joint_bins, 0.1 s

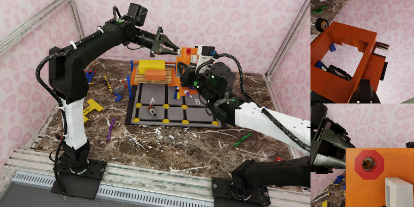R joints 44 64 41 25 9 17, 305 -50 330, 81 58 2, 56 -77 -30, 31. L joints -23 103 107 -38 64 -101, 355 -16 353, -3 -96 -27, 71 -21 67, 17. Camera -278 -32 746, 67 10 -74, 15 -99 0

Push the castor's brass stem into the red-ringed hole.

128 128 128 128 128 128 0 128 129 128 129 128 128 0
